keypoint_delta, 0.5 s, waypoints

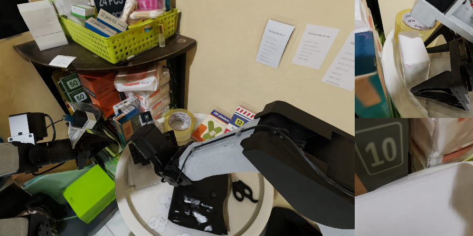R -92 507 366, -32 55 77, 92 0 39, 94. L -203 445 318, 79 36 49, 52 0 -85, 0. Camera 534, 0 73 68, 100 1 0

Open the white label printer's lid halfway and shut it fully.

R496497511498503497506501501 L501497496503497495504498496
